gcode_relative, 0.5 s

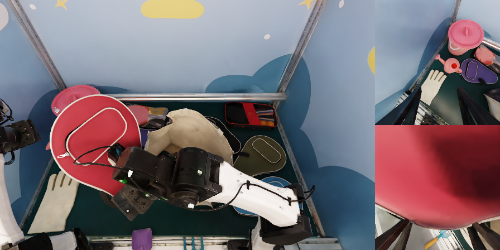R 98 76 369, 30 56 -77, 82 -56 -9, 94. L 262 445 359, 57 36 -74, 52 -85 -1, 67. Camera -120 -51 879, 63 -2 -77, -2 -100 1

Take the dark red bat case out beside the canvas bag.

T1 G91 G1 X-5.2 Y28.1 Z-53.7 A-7.4 B6.1 C1.9 S59.9
T2 G91 G1 X-1.4 Y4.4 Z-3.5 A-0.3 B1.1 C0.5 S68.5
